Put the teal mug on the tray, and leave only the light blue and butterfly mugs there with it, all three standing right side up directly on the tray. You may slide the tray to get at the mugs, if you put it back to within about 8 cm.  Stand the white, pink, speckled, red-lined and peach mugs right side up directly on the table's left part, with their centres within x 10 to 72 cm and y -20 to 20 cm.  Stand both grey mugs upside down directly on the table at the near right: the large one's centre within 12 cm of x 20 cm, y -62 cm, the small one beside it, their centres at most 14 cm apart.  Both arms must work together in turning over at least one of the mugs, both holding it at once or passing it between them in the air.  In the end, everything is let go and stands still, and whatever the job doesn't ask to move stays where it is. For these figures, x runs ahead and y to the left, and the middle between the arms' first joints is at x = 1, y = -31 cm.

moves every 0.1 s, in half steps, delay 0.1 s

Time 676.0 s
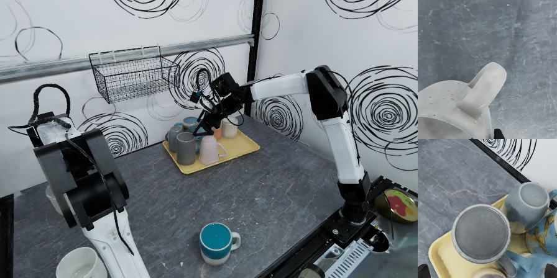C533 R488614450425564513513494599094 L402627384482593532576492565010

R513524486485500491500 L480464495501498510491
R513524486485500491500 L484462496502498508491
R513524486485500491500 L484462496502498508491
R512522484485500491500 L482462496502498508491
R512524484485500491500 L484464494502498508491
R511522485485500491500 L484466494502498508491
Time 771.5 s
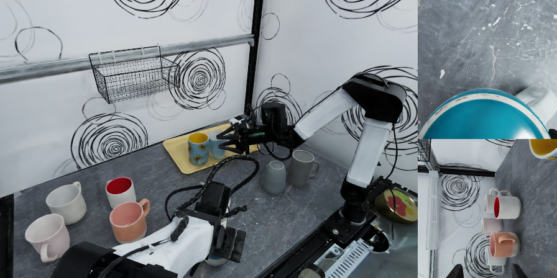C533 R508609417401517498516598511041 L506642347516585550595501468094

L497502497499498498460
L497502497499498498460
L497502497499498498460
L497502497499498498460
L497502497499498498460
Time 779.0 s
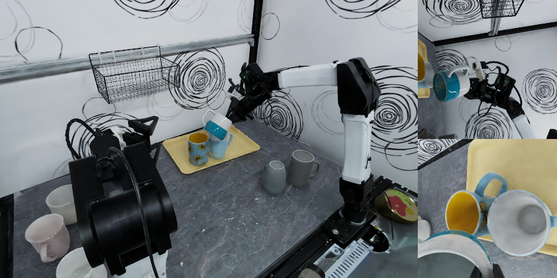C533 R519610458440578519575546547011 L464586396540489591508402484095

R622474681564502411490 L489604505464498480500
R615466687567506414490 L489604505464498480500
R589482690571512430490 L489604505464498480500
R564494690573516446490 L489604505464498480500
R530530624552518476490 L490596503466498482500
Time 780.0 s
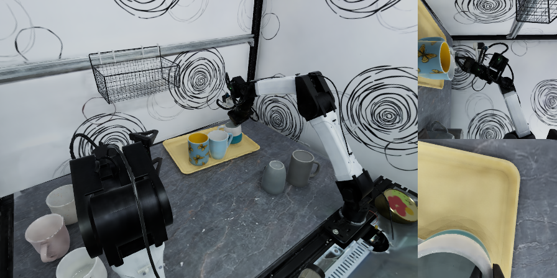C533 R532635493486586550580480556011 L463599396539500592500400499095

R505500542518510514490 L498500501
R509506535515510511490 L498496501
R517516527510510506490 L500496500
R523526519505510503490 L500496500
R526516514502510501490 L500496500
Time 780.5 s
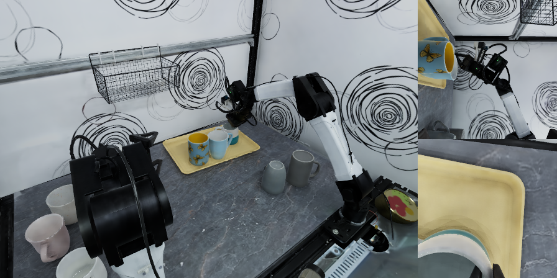C533 R529637495482582555581481556011 L463600396539501592500400501095

R528508511502510499490 L500494500
R530508511502512499520 L500496500
R530508513502512499520 L500496500
R528508511500512500516 L500496500
R528504511500512500500 L500496500
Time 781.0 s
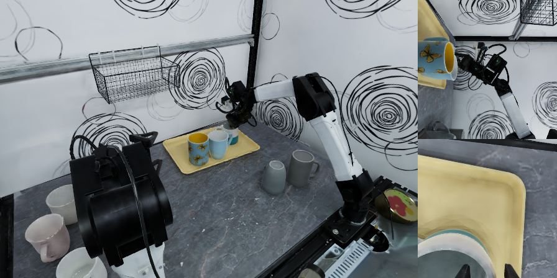C533 R529637495482581555581481556030 L463600396539501592500400501095

R528504511500512500500 L500496500
R528504511500510500500 L502496499
R531500500495510495500 L502496499
R536494488487508491500
R536446480487508491500
R537400476489508490500
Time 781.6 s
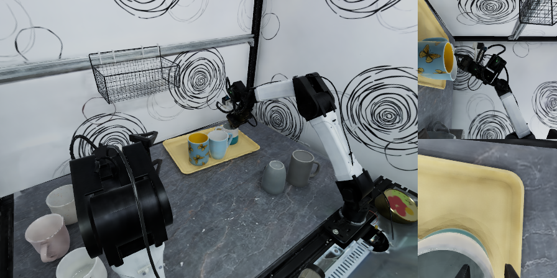C533 R530637495483583554582482554030 L463600396539500592500400500095

R536360470498510492500
R533330467505512497500
R525340471509508502540
R514358482512504507540
R506416490510500506540
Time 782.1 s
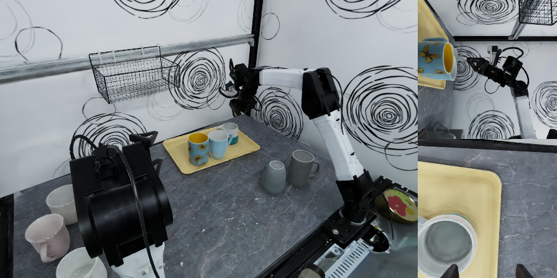C533 R534618492487584553584481551059 L463600396539500592500400500095

R503464495505498503525
R503480495502498501516
R503480495
R501480496
R501480496
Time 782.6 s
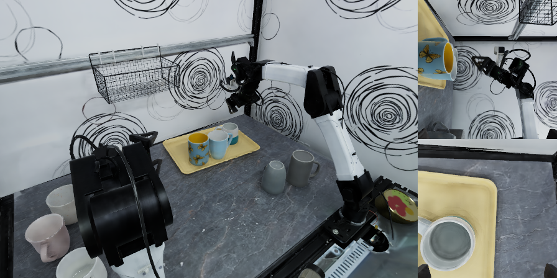C533 R534613492486583554584481551093 L463600396539500592500400500095

R501480496
R501480496
R501480496
R503482495
R503484497
R501490498
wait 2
R500504500
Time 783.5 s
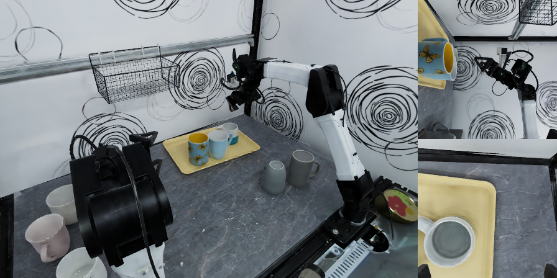C533 R534611491485582556584481551093 L463600396539500592500400500095

hold
hold
hold
hold
hold
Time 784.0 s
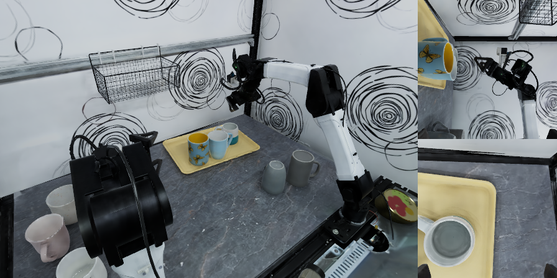C533 R534611491485582555584481551093 L463600396539500592500400500095

hold
hold
hold
hold
hold
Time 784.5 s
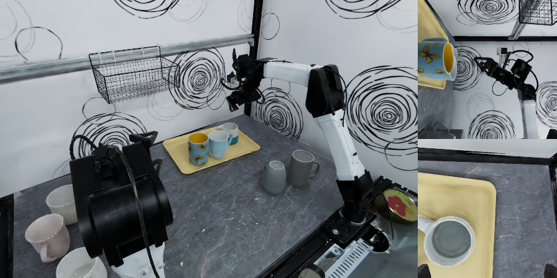C533 R534611491485582555584481551093 L463600396539500592500400500095

done
